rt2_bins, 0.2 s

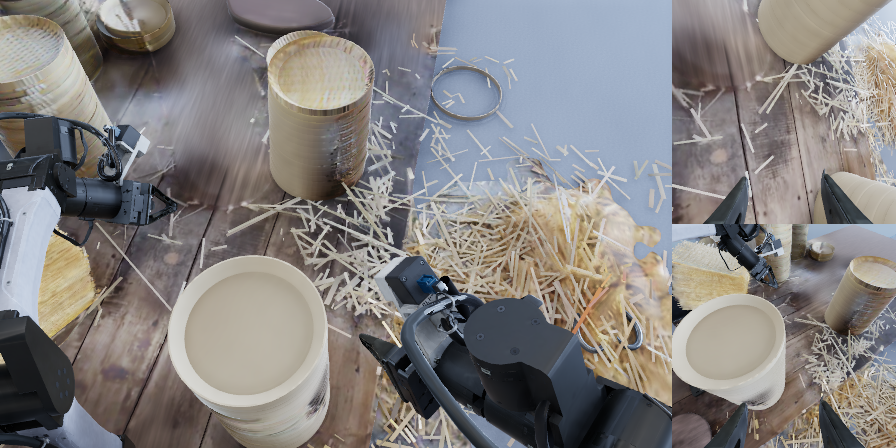R 179 -39 422, 50 69 -52, 81 -59 0, 49. L 402 340 209, 47 -48 -74, -22 -87 43, 50. Camera -26 -19 954, 51 8 -86, 16 -99 0

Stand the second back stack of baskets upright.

0 129 126 129 129 128 128 117 128 128 128 128 128 128 116
